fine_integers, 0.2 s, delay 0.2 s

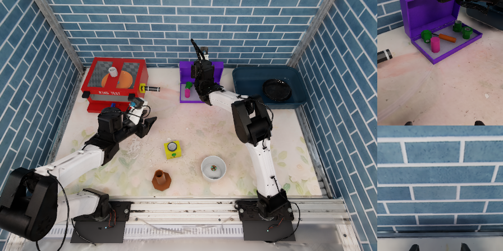R 636 -81 161, 99 -1 -17, -1 -100 0, 32. L 333 139 152, 73 -58 -37, -62 -78 0, 49. Camera -118 -8 833, 51 -1 -86, -1 -100 1
63634,-8115,16082,23961,-159,20196,3190,33342,13885,15246,22041,-7743,14944,4892

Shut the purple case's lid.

58777,-8098,15334,20241,-129,23812,2392,33341,13883,15247,22062,-7730,14915,4950
